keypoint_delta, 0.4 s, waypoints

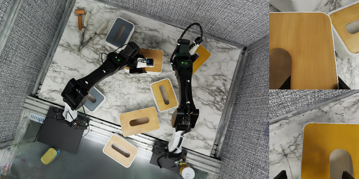R 311 1069 331, 48 72 50, 73 -1 -69, 69. L 62 1079 239, 69 72 -7, -9 -1 -100, 51. Camera 1199, 0 99 10, 100 0 0

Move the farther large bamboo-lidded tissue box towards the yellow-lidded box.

R498531494504500498497500504 L500500500502500519498500482
